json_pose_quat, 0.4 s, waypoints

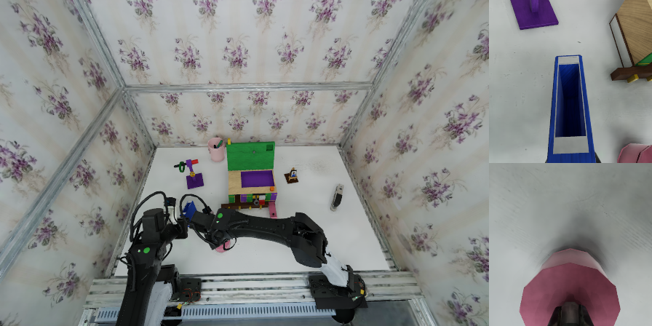R 171 138 72, 20 11 -97, 54 -84 1, 16. L 218 274 133, 70 -23 -67, -9 -97 24, 24. Camera -118 48 884, 64 -2 -77, -2 -100 0
{"right": {"position": [0.171, 0.138, 0.072], "rotation": [0.026, -0.953, -0.278, -0.115], "gripper": 0.016}, "left": {"position": [0.218, 0.274, 0.133], "rotation": [0.129, 0.915, 0.005, 0.382], "gripper": 0.024}}

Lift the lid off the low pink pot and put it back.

{"right": {"position": [0.171, 0.139, 0.066], "rotation": [0.019, -0.954, -0.279, -0.110], "gripper": 0.000}, "left": {"gripper": 0.000}}
